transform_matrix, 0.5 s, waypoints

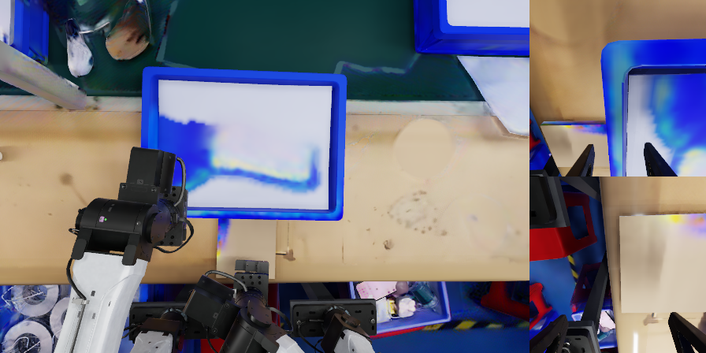R 97 10 79, -3 0 -100, 100 -5 -3, 95. L 263 157 128, -1 0 -100, 100 -3 -1, 46. Camera 302 4 723, 6 -4 -100, 0 -100 4
right matrix: 0.054 0.998 -0.033 0.097 0.999 -0.054 -0.002 0.010 -0.004 -0.032 -0.999 0.079; gripper: 0.095
left matrix: 0.032 0.999 -0.007 0.263 0.999 -0.032 -0.003 0.157 -0.004 -0.007 -1.000 0.128; gripper: 0.046

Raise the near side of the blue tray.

right matrix: 0.053 0.998 -0.032 0.078 0.999 -0.053 -0.001 0.012 -0.003 -0.032 -0.999 0.073
left matrix: 0.032 0.999 -0.009 0.261 0.999 -0.032 -0.001 0.158 -0.002 -0.009 -1.000 0.097
